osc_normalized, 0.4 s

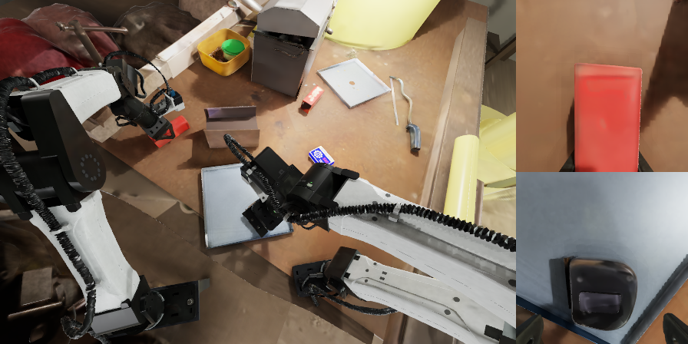R 181 -75 71, 20 14 -97, 56 -83 0, 92. L 489 201 22, 19 -28 -94, -80 -60 1, 38. Camera 56 3 552, 42 -13 -90, -15 -99 7

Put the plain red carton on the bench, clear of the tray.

[-0.005, 0.014, -0.109, 0.005, 0.008, -0.010, -0.97, -0.002, 0.001, -0.004, 0.000, 0.000, 0.000, -0.50]
